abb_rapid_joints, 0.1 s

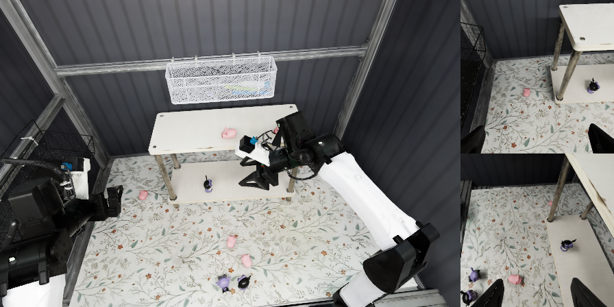R joints 23 90 100 -58 -42 -43, 309 -52 339, 19 81 -55, 98 -18 8, 64. L joints 11 54 79 -55 14 8, 269 316 375, 87 -8 -48, -9 -100 1, 94. Camera -120 10 874, 69 -4 -72, -10 -99 -4
T_ROB_R: MoveAbsJ [22.9,89.6,99.7,-58.3,-41.7,-43.2], vmax, fine, tool0;
T_ROB_R: g_MoveTo 63.9;
T_ROB_L: MoveAbsJ [10.8,53.7,79.4,-55.1,14.3,7.9], vmax, fine, tool0;
T_ROB_L: g_MoveTo 93.8;

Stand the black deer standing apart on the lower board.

T_ROB_R: MoveAbsJ [25.5,81.6,79.3,-49.8,-43.7,-49.6], vmax, fine, tool0;
T_ROB_R: g_MoveTo 62.7;
